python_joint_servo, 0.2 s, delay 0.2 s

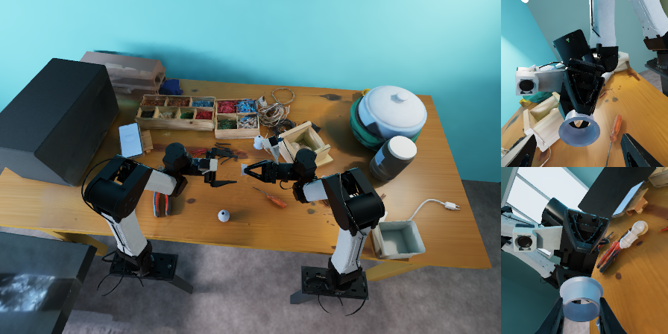R joints 24 110 43 68 -69 52, 296 -3 176, -5 100 1, 61 4 -79, 33. L joints -19 104 35 71 69 22, 291 42 183, 3 -100 1, -91 -3 -42, 79. Camera -133 -33 935, 50 3 -86, 8 -100 2
right.servo_j([0.426, 1.923, 0.743, 1.186, -1.200, 0.909])
right.gripper.move(0.033)
left.servo_j([-0.335, 1.820, 0.618, 1.238, 1.208, 0.391])
left.gripper.move(0.079)

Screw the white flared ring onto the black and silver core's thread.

right.servo_j([0.426, 1.923, 0.743, 1.184, -1.200, 0.909])
right.gripper.move(0.028)
left.servo_j([-0.378, 1.840, 0.634, 1.215, 1.143, 0.388])
